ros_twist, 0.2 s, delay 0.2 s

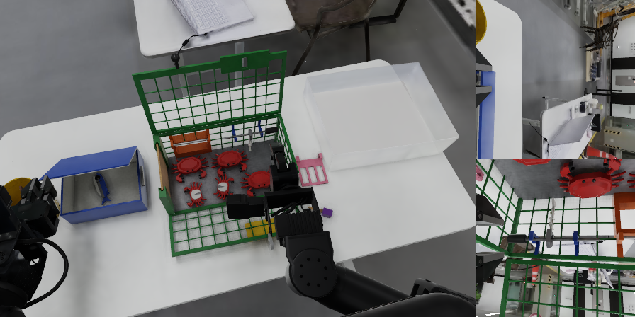R 520 -123 136, 92 -15 -36, 36 1 93, 29. L 536 383 192, 93 -3 -36, -3 -100 1, 16. Camera 153 62 863, 46 -11 -88, -24 -97 0

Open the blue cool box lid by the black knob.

right_twist: {linear: {x: 0.036, y: -0.009, z: -0.021}, angular: {x: 0.01, y: 0.01, z: -0.06}}
right_gripper: {position: 0.029}
left_twist: {linear: {x: 0.174, y: -0.008, z: 0.076}, angular: {x: 0.00, y: -0.22, z: -0.01}}
left_gripper: {position: 0.000}
